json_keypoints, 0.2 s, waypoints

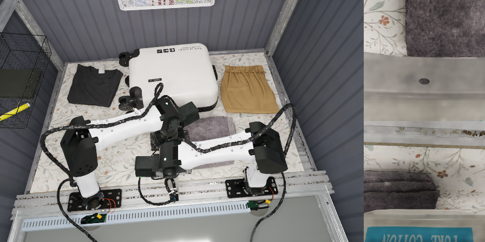R 82 0 103, 36 0 -93, -3 100 -1, 85. L 152 1 112, 1 1 -100, 3 -100 -1, 92. Camera -182 -21 878, 50 -3 -86, -8 -100 -1
{"right": {"points": [39.3, -0.2, 215.2, 83.7, -52.6, 103.6, 80.5, 52.4, 102.5]}, "left": {"points": [150.9, -0.8, 232.3, 153.7, -55.1, 111.6, 149.8, 56.7, 113.1]}}

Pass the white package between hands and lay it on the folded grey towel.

{"right": {"points": [39.8, 0.6, 215.8, 84.2, -47.6, 104.2, 81.3, 49.3, 103.3]}, "left": {"points": [150.9, -0.5, 242.3, 153.7, -55.8, 121.8, 149.8, 57.3, 122.9]}}
